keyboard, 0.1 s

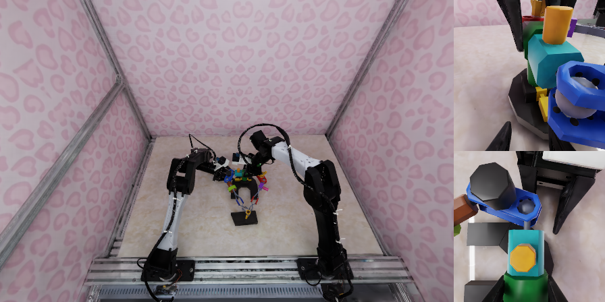R 82 775 533, -48 87 2, 6 1 100, 36. L 16 841 559, 94 22 -25, -25 -1 -97, 37. Camera 872, -1 75 66, 100 1 0

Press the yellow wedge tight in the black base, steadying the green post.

R> x36 L> d2
